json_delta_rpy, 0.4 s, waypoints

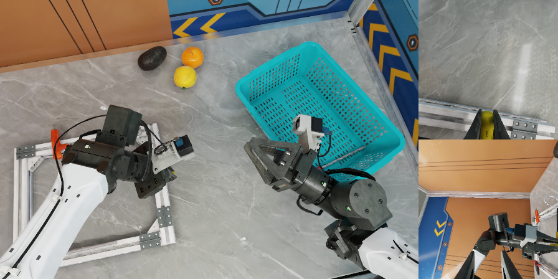R 319 -109 258, 68 71 17, 10 14 -98, 30. L 343 55 91, -1 -52 -85, -98 -18 12, 14. Camera 160 7 774, 34 -8 -94, -20 -98 1

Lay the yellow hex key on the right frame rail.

{"right": {"rotation": {"roll": 0.0, "pitch": -0.1, "yaw": 0.0}, "grip": 0.33}, "left": {"position": {"x": -4.5, "y": 5.6, "z": -17.0}, "rotation": {"roll": 3.6, "pitch": -4.9, "yaw": -4.2}, "grip": 0.00}}
